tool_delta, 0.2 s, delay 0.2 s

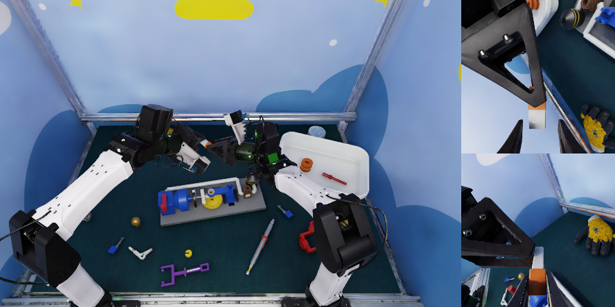R -57 608 529, -94 13 31, 33 48 81, 16. L -99 594 533, 59 57 56, -52 81 -27, 37. Camera 883, 0 77 64, 100 0 0

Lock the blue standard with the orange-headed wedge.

R500500500500500500484 L498496511502499500499
